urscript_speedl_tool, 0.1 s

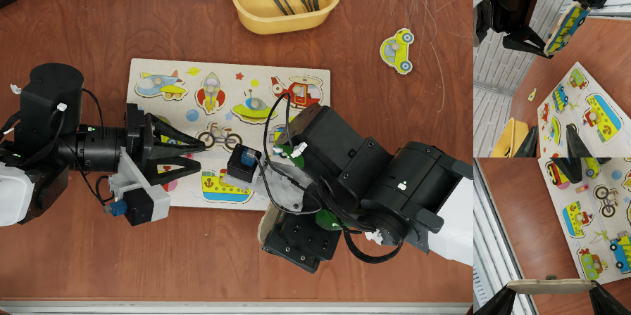R 63 735 153, -42 91 5, 38 13 92, 79. L -47 746 233, 97 26 2, -20 81 -55, 29. Camera 850, 1 96 30, 100 -1 0

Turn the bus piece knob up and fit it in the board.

speedl(in_tool([0.081, 0.114, 0.027, 0.31, 1.25, -0.50]), a=5) # right
rq_move(152) # right
speedl(in_tool([0.000, -0.001, 0.017, 0.00, 0.02, -0.03]), a=5) # left
rq_move(172) # left
